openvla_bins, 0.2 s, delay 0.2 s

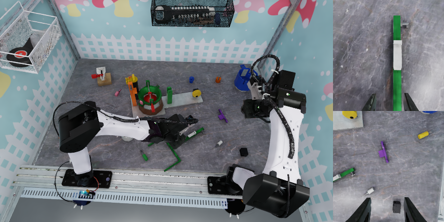R 318 -5 748, -6 7 100, 100 -7 7, 41. L 65 116 875, 47 16 87, 56 70 -44, 33. Camera 845, 1 -56 -83

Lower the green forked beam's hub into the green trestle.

128 128 128 128 128 128 114 130 128 128 127 129 128 90
